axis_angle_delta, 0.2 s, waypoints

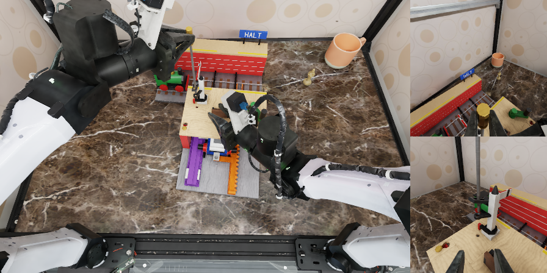R 319 -10 172, 73 65 -19, 67 -74 1, 33. L 373 55 360, 66 -71 -25, -73 -68 0, 12. Camera -3 5 702, 43 3 -90, 1 -100 -3

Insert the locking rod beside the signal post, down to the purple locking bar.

right position: 0.0 0.0 0.0; gripper: 3.4
left position: -0.1 0.1 -0.8; rotation: -0.42 0.85 0.32 0.2; gripper: 0.0
